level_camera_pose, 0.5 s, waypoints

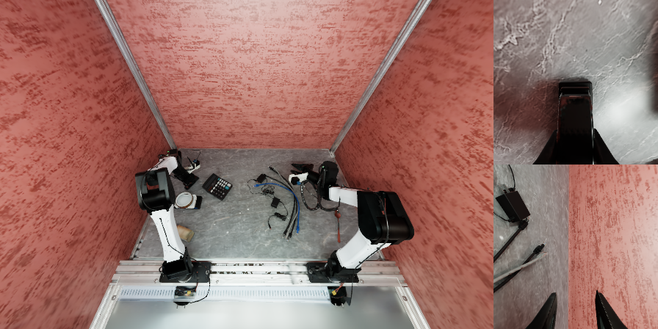R 260 643 506, -65 27 71, 1 -93 36, 35. L -335 778 505, 13 98 17, 85 -2 -52, 27. Camera 800, 1 77 64, 100 -1 0
R565661377435527571501407536035 L416695376513598517585498448027

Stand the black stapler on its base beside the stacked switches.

R565661377435527571501407537036 L416695376510598516586500449066
